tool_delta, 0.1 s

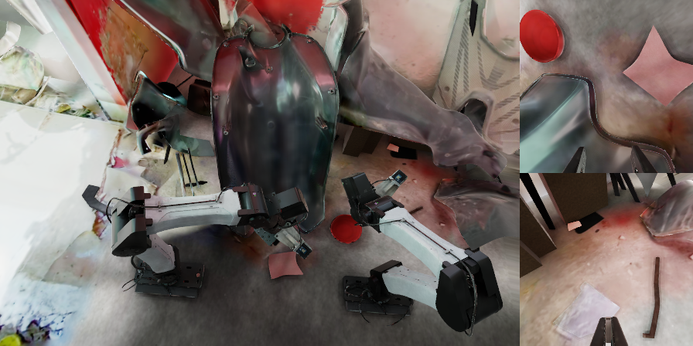R 394 853 434, 61 54 57, 65 7 -76, 6. L 82 832 307, 36 92 13, -68 35 -65, 40. Camera 990, 1 86 51, 100 -2 0

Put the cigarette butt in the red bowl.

R464503468508493485495 L500500500500500500501
